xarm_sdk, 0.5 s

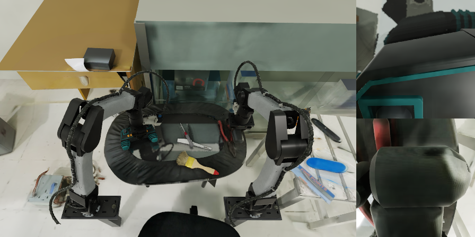R 325 -287 59, 2 -2 -100, -1 -100 2, 44. L 320 159 33, -4 3 -100, -95 -30 2, 59. Camera -163 -11 872, 56 -1 -83, 0 -100 1
right.set_servo_cartesian([324.7, -286.7, 59.0, 178.9, -0.9, -0.3])
right.set_gripper_position(399)
left.set_servo_cartesian([320.1, 158.8, 32.7, 178.6, 2.2, -72.5])
left.set_gripper_position(542)

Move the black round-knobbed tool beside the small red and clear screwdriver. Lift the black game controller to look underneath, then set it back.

right.set_servo_cartesian([348.9, -221.1, 81.7, 179.5, -0.3, -2.0])
right.set_gripper_position(304)
left.set_servo_cartesian([325.9, 205.3, 60.6, 179.9, 0.6, -57.5])
left.set_gripper_position(440)
